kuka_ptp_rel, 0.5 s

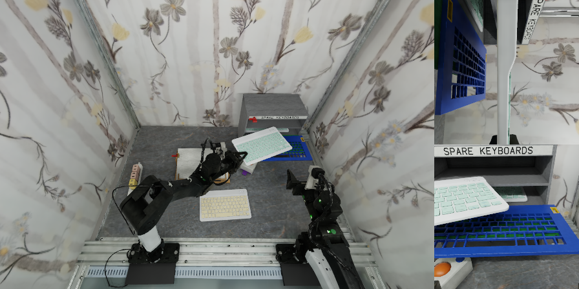R joints 3 20 17 -1 2 0, 262 -297 240, 99 1 -11, 1 -100 0, 94. L joints -44 98 52 47 11 -90, 347 -71 244, 58 -82 -2, 0 -3 100, 7. Camera -107 61 878, 63 -1 -78, 0 -100 2

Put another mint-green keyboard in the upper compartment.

R: PTP_REL {A1 -0.06, A2 -0.07, A3 -0.32, A4 0.35, A5 -0.36, A6 -0.05}
R: GRIP(94.6)
L: PTP_REL {A1 -0.34, A2 9.09, A3 12.05, A4 -2.98, A5 -0.31, A6 -0.04}
L: GRIP(0.0)
